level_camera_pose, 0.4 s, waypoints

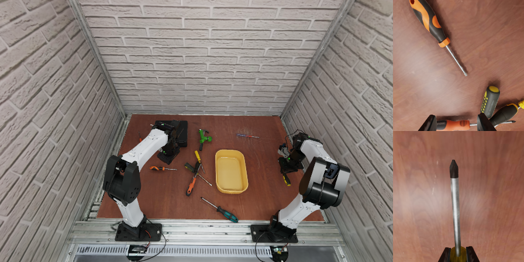R 473 818 397, -3 100 -5, 100 3 2, 16. L -126 760 429, -4 100 3, 54 0 84, 36. Camera 891, 1 77 63, 100 -1 0
R618705349497600495600503502016 L468690357496600503554500584036

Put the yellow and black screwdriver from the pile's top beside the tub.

R622718351500600496600500500000 L460690360487599499504501600044
